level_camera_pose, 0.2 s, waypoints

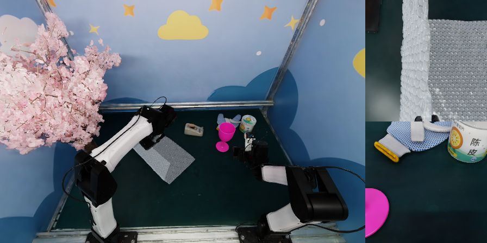R 318 743 519, -2 53 85, 100 -1 2, 97. L -162 611 463, -33 89 32, 69 0 72, 8. Camera 812, -1 72 70, 100 1 0
R579686380498553585600499502097 L459653366467589532569500572008

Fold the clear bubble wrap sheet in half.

L466654372469589534569497572006
